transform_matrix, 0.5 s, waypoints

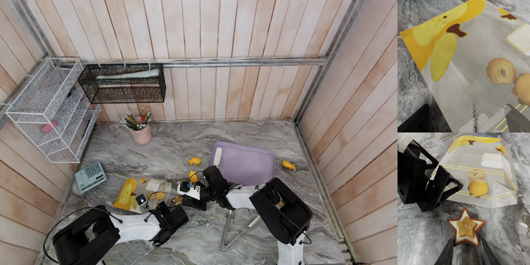R 286 42 40, 5 84 -53, 100 -7 0, 32. L 247 193 15, 61 47 -64, 60 -80 -1, 93. Camera -61 -26 894, 64 0 -77, -2 -100 -2
right matrix: 0.038 0.998 0.054 0.286 0.533 -0.066 0.843 0.042 0.845 -0.003 -0.535 0.040; gripper: 0.032
left matrix: 0.518 0.600 0.609 0.247 0.376 -0.800 0.468 0.193 0.768 -0.013 -0.640 0.015; gripper: 0.093

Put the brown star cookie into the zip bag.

right matrix: 0.049 0.996 0.070 0.294 0.549 -0.086 0.832 0.047 0.835 -0.002 -0.551 0.029; gripper: 0.029
left matrix: 0.564 0.597 0.570 0.239 0.374 -0.801 0.468 0.194 0.736 -0.051 -0.675 0.006
